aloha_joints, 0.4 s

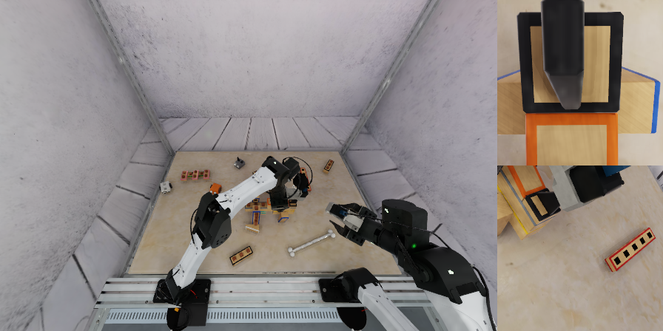R joints 11 34 55 -60 -11 -50, 186 -235 267, 70 32 -64, 70 -50 51, 57. L joints -50 129 126 -77 8 39, 290 -72 141, -1 -21 -98, -100 -2 1, 57. Camera -43 62 784, 65 0 -76, 0 -100 0
[-0.865, 2.256, 2.202, -1.352, 0.146, 0.676, 0.62, 0.197, 0.597, 0.952, -1.048, -0.192, -0.880, 0.62]

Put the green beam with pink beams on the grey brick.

[-0.847, 2.258, 2.316, -1.425, 0.164, 0.680, 0.63, 0.197, 0.597, 0.952, -1.048, -0.192, -0.880, 0.63]
